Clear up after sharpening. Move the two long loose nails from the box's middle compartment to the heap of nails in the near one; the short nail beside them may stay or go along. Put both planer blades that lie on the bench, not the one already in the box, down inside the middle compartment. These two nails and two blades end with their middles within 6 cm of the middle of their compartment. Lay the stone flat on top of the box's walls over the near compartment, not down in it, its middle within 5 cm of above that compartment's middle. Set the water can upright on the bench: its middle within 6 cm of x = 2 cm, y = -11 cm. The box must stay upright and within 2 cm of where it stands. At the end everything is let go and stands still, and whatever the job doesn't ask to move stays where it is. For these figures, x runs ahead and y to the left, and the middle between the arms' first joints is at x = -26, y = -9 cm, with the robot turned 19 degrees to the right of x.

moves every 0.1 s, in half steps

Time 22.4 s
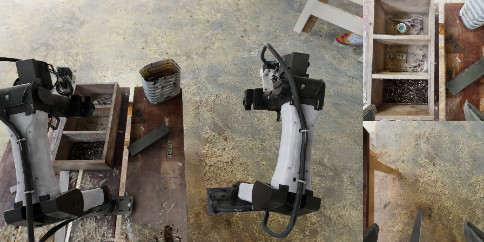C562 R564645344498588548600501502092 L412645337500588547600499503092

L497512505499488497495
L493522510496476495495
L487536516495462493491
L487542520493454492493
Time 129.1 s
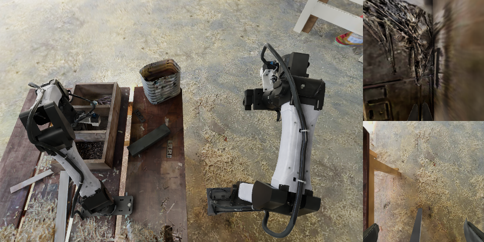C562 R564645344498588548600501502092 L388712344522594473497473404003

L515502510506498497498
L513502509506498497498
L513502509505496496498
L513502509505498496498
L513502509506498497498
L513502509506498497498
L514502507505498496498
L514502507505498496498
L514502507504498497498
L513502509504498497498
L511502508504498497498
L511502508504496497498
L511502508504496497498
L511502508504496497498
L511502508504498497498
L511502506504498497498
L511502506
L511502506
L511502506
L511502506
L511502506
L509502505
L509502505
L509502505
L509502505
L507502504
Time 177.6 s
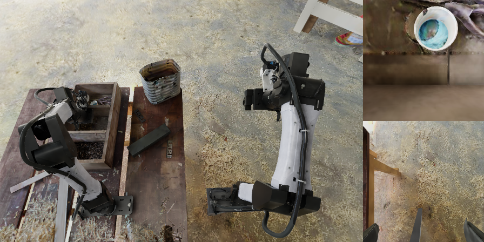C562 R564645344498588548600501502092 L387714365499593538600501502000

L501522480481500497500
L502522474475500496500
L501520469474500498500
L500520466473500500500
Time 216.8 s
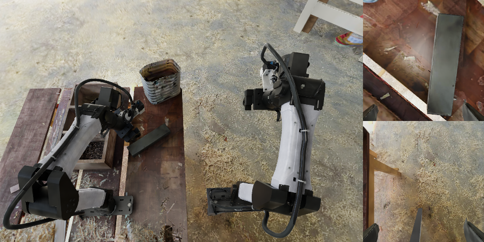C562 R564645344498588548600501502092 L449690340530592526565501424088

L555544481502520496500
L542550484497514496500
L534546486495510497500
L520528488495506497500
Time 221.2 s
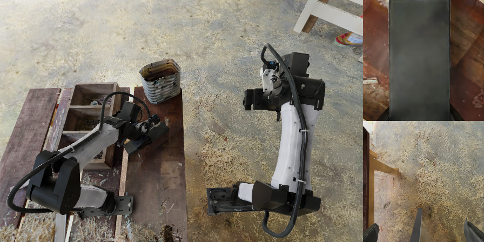C562 R564645344498588548600501502092 L461704336532592522559499419052

L516342533523502490490
L512328524521502491490
L517354536527502487490
L516354533527502487490
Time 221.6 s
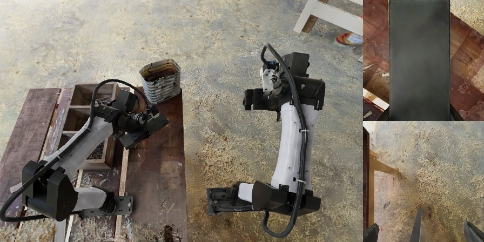C562 R564645344498588548600501502092 L461688337532592523559499419052

L512404520515502492490
L511434517513502493490
L512460520513502493490
L510470516510502494490
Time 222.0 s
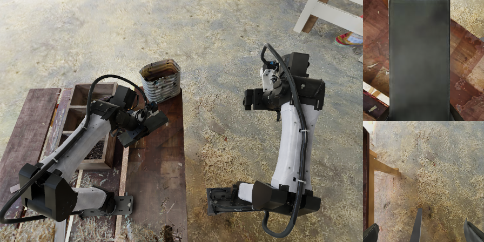C562 R564645344498588548600501502092 L461684337532592522559499419052

L510476514507502495490
L509480514505502496490
L509486514
L508488511504502497490
L508484511505502496490
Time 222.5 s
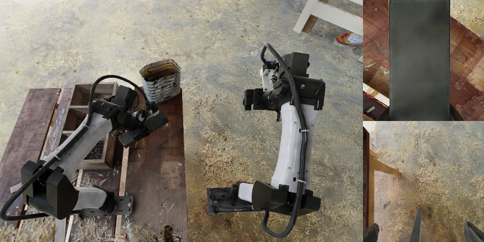C562 R564645344498588548600501502092 L461686337531593521559498419052

L508482511505502496490
L508480511507502495490
L508478511507502495490
L508478511507502495490
L508478511507502495490
L508478511507502495490
L508478511507502495490
L508478511507502495490
L508478511507500495490
L508478511507500495490
L508478511507500495490
L507478508507502495490
L507478508506502497490
L479470501506498497490
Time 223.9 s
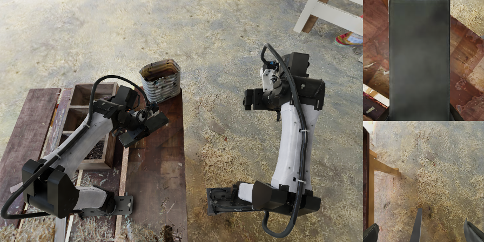C562 R564645344498588548600501502092 L461686337531593520559498419052

L451462495507496495490
L449460494507496495490
L441458492512488495490
L436466485509482496490
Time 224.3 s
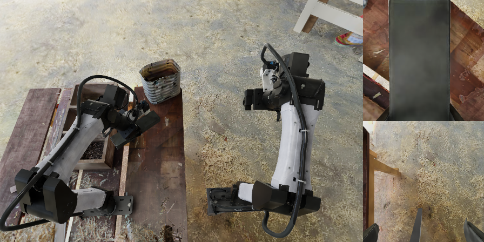C562 R564645344498588548600501502092 L452683336530593523565498424052

L439474482508480497490
L435486477505474498490
L432494476503468499490
L417496473501460498490
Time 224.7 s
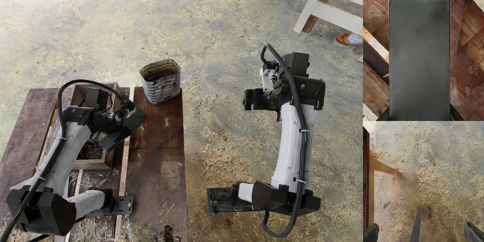C562 R564645344498588548600501502092 L440681333527592529576499435052

L415494472503456499490
L413496473503454499490
L415498472502454501490
L443498479500468500490
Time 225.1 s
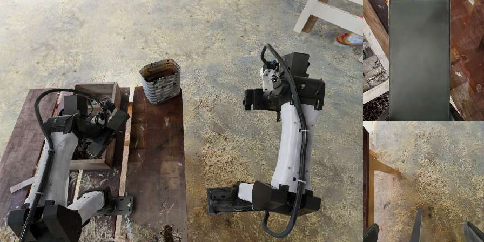C562 R564645344498588548600501502092 L426680330519592536589499455052

L441500478500468500490
L433500477501464498490
L444500478500470500490
L444500478502470501490
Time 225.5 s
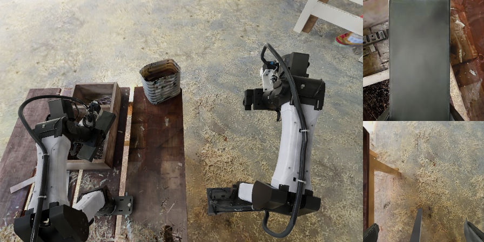C562 R564645344498588548600501502092 L416680328512592538596500471052

L436500476503468499490
L442500477501472498490
L442504477503472499490
L442508477503474499490
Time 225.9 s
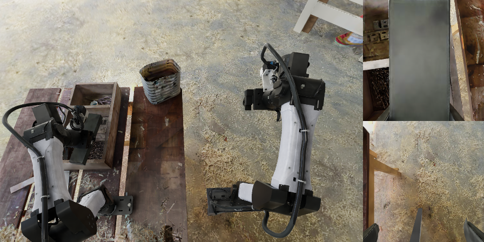C562 R564645344498588548600501502092 L406681324505592539599499489052

L446508479502476501490
L459516488502486501490
L471526491502492501490
L476534490500494500490
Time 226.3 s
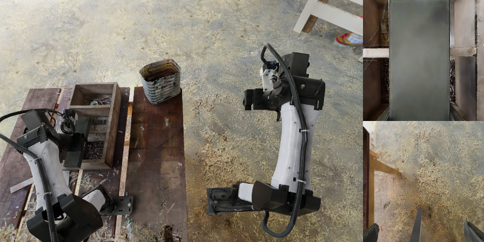C562 R564645344498588548600501502092 L398684322500591541600500500052

L480532490501496498490
L489520494
L495518497
L498518499
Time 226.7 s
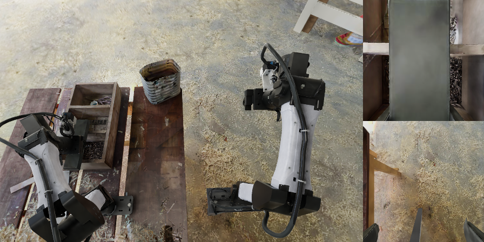C562 R564645344498588548600501502092 L396687321499591541600501502052

L497522496
L497522496
L496522498
L496522498
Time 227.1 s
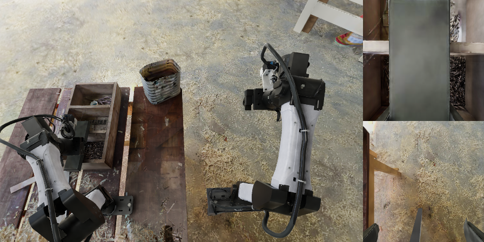C562 R564645344498588548600501502092 L396690321499591541600501502052

L499516497
L501510498
L501506498
L501506498
L501506498
L501506498
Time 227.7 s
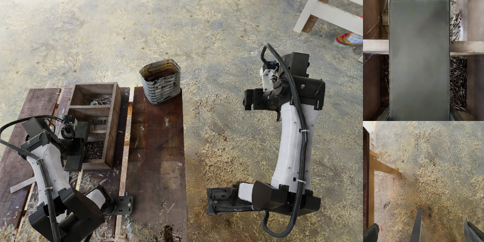C562 R564645344498588548600501502092 L395691321499591541600500502052

L501506498
L501506498
L501506498
L501506498
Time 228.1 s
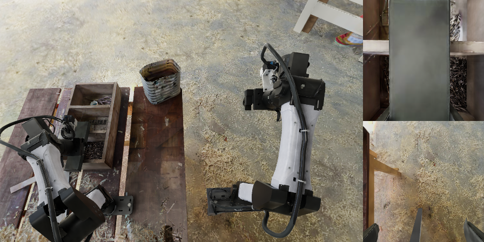C562 R564645344498588548600501502092 L395691321499591542600500501052

L501506498
L501504498
L501504498
L502504496
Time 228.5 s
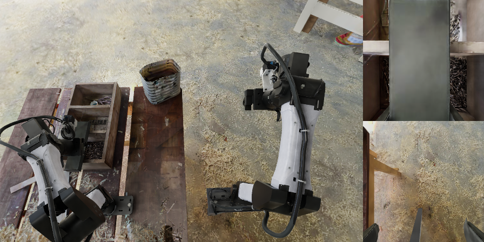C562 R564645344498588548600501502092 L395691321500591542600500501052

L502504496498500499526
L502504496498500499526
L500504496496498498518
L499506493
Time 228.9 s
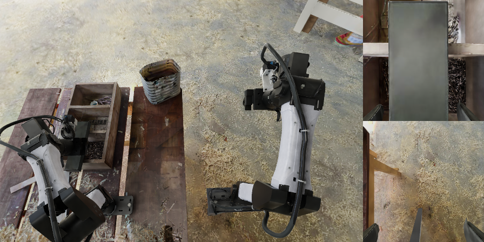C562 R564645344498588548600501502092 L396691322500590543600499501076

L499506493
L498506495
L496462498498498504500
L495418502502498505500
L497378514503502506500
L506366523504504505500
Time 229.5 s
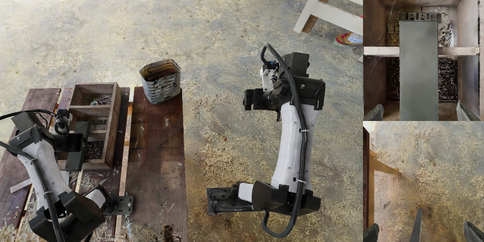C562 R564645344498588548600501502092 L396677322500590543600500500076

L526400536506512501500
L543434547505518498500
L552458547503518495500
L557474550504520493496
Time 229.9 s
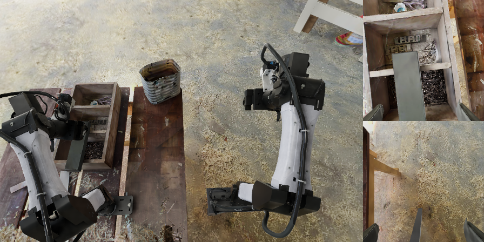C562 R564645344498588548600501502092 L403666330506588547599500487075

L560484554505520494500
L563490557506522492500
L563490560506522492500
L565490561506522492500
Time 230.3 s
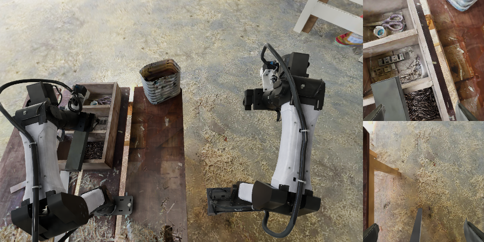C562 R564645344498588548600501502092 L413665339516586549596498472073

L566490559508522493500
L566490559508522493495
L566490559505522494495
L566492559505524494500
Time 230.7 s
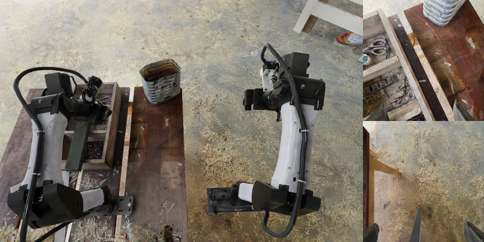C562 R564645344498588548600501502092 L424665349526582550590498457069

L565492561507524495500
L568492560508524493500
L568492560507526495500
L569492558507528495500
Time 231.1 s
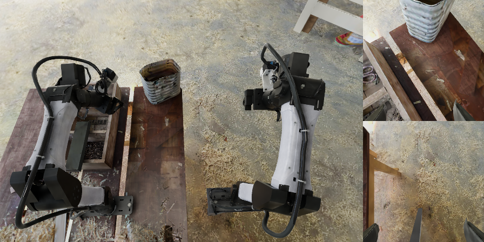C562 R564645344498588548600501502092 L435664359536579550583497444069

L570492561507528495500
L571492559509530496500
L572494560509528496494
L572496560508528497494
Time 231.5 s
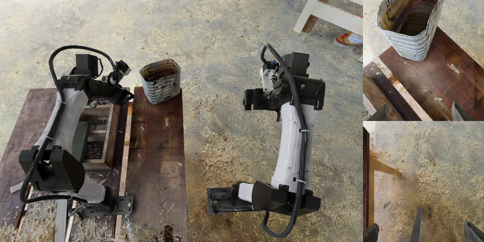C562 R564645344498588548600501502092 L446664370546575547574497432064

L571498558508528497500
L571500559508524497500
L572502560505520498500
L572502560505518498500
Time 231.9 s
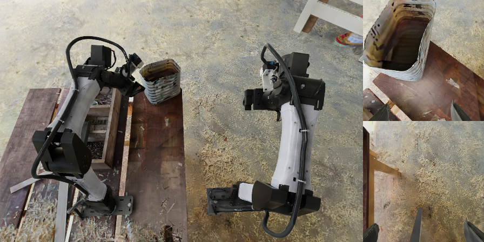C562 R564645344498588548600501502092 L456664380553572544564499424063

L572508560503514499500
L569512558503510499500
L564512554502508501500
L548510538
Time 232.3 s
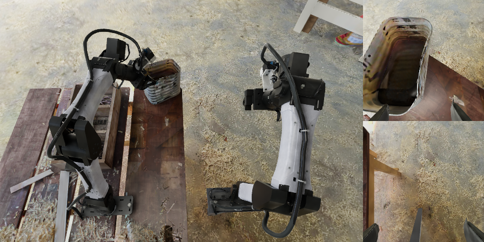C562 R564645344498588548600501502092 L467665389557570542558501419063

L540510532
L533510528
L531514527496496500500
L527518526495494502500
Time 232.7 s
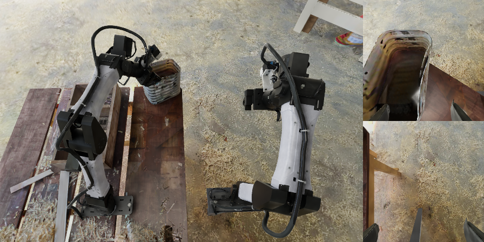C562 R564645344498588548600501502092 L472666393559569542557501418063

L522516523495494502500
L521512520496494503500
L515512515496494503500
L510518507494494503500
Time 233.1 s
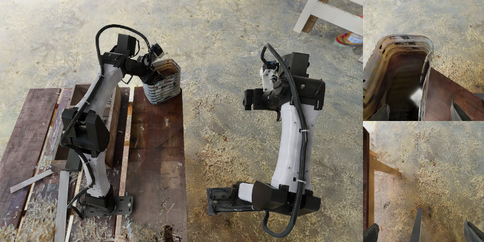C562 R564645344498588548600501502092 L474666395559569542557501418063

L505524503493496505500
L504528502491496504500
L504528502491496504500
L504526500493496505500
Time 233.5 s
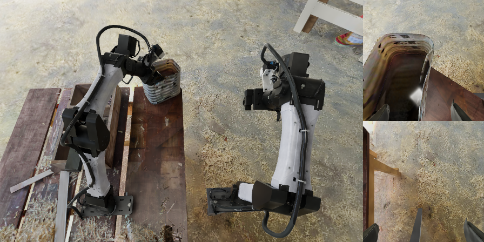C562 R564645344498588548600501502092 L474667395559570541557500418063

L504524500493496505500
L504522500493496505500
L504522500493496505500
L504522500493496505500
L504522500493496505500
L504522500493496505500
L504516502495496504500
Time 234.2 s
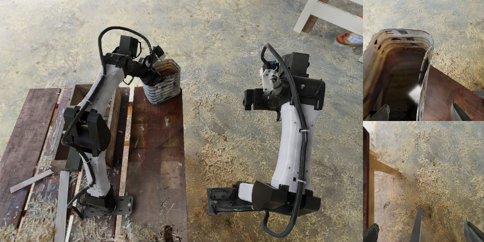C562 R564645344498588548600501502092 L474670395557572540558499418063

L503508504
hold
L499496502
L501496503
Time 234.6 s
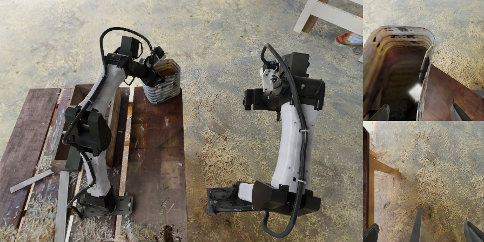C562 R564645344498588548600501502092 L475670395556573540559499419063

L502496501
L502496501
L502496501
L502496501
L502496501
L502496501
L501496503
L514510512499500502500
L527524521499500506500
L527552517494500508483
L519568507491500509483
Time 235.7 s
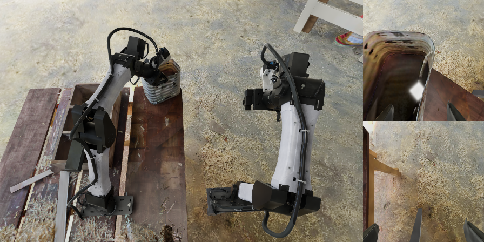C562 R564645344498588548600501502092 L479675397555574538558499418050

L506564505491498509477
L502562505494498508484
L500550500495498506486
L498540495493500505493
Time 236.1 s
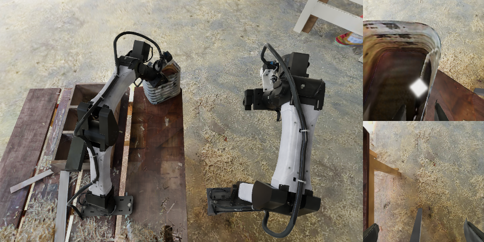C562 R564645344498588548600501502092 L480680399552576538558500419027

L497530494494500503500
L497524494495500502500
L497520494
L497520494
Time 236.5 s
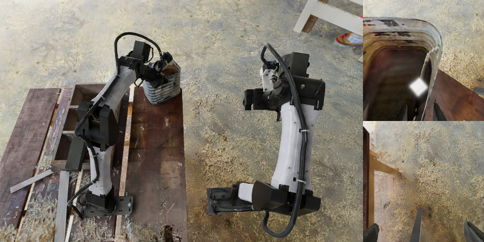C562 R564645344498588548600501502092 L480681399552577538558500419025

L497520494495500502475
L497520494495500502475
L493522496495498502492
L487522500499498506500
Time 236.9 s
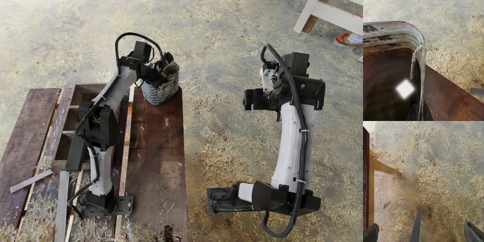C562 R564645344498588548600501502092 L482681398554576536558497419004

L487522500499498506500
L485522499499498506500
L488504494503500506497
L489486487511502506497
L490464477518502505497
L490442468524504506497
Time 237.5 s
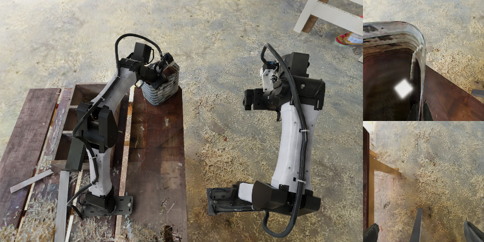C562 R564645344498588548600501502092 L482681397554575538558500419004

L491422457527504505497
L488404449531504505497
L487402443533504501497
L490400445538504502497
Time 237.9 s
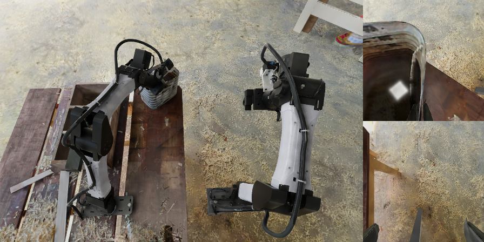C562 R564645344498588548600501502092 L481681390551576541558504419004

L491400439538506502497
L493398435536506501497
L493398431533506497497
L495396432534506495497
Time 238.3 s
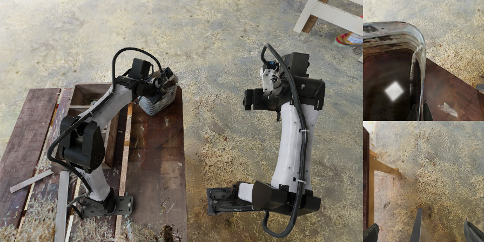C562 R564645344498588548600501502092 L480681379549576543558508419004

L495396427534506495497
L498394427532506494497
L497390419533504493497
L498384418533504493497
